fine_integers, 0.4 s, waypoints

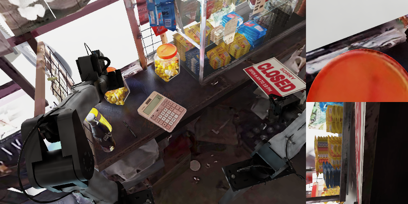R 224 -402 35, 97 6 -22, -21 -12 -97, 1. L 451 183 136, 75 -8 -66, -10 -99 0, 88. Camera -116 43 713, 57 -1 -82, -23 -96 -15
22412,-40160,3494,-14828,12552,-11276,139,45138,18316,13575,28194,-1457,12728,8845

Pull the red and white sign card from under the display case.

22164,-42457,9585,-17387,9912,-14877,0,44999,18433,12817,28278,-1506,12511,9218
